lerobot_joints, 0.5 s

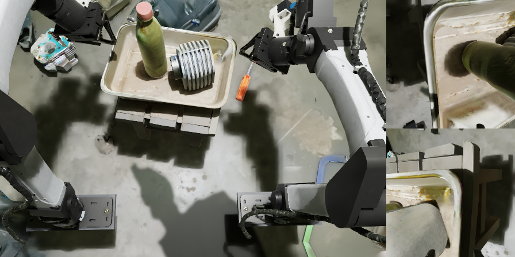R joints 1 86 66 -44 -29 23, 349 -171 421, 39 50 -78, -13 -80 -58, 31. L joints -5 109 107 -83 24 6, 363 157 454, 4 -42 -91, -23 -89 40, 40. Camera -13 -9 1036, 28 -4 -96, -2 -100 4
{"right_j1.pos": 1.0, "right_j2.pos": 85.5, "right_j3.pos": 66.3, "right_j4.pos": -43.7, "right_j5.pos": -29.4, "right_j6.pos": 23.2, "right_grip.pos": 33, "left_j1.pos": -5.4, "left_j2.pos": 108.6, "left_j3.pos": 106.8, "left_j4.pos": -83.3, "left_j5.pos": 24.5, "left_j6.pos": 6.4, "left_grip.pos": 43}

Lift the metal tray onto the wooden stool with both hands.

{"right_j1.pos": -3.4, "right_j2.pos": 83.5, "right_j3.pos": 67.7, "right_j4.pos": -53.1, "right_j5.pos": -28.4, "right_j6.pos": 17.0, "right_grip.pos": 34, "left_j1.pos": -1.9, "left_j2.pos": 107.8, "left_j3.pos": 109.2, "left_j4.pos": -87.8, "left_j5.pos": 18.9, "left_j6.pos": 10.8, "left_grip.pos": 43}
